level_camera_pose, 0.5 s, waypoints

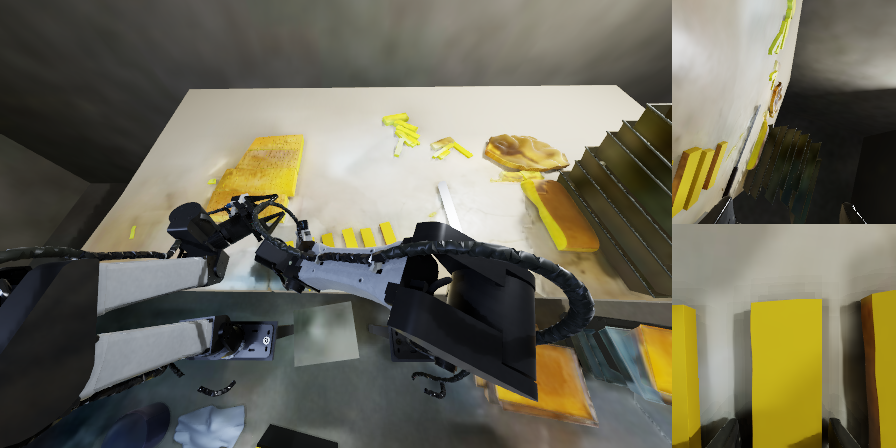R -86 557 166, -7 91 42, 99 0 15, 51. L -161 422 270, 76 12 64, -7 -96 27, 58. Camera 571, -1 89 46, 100 1 0
R479639291493591542599500515051 L460605318576512564493404527058

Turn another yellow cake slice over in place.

R480636291494591541599500515021 L460605318576512564493404527060
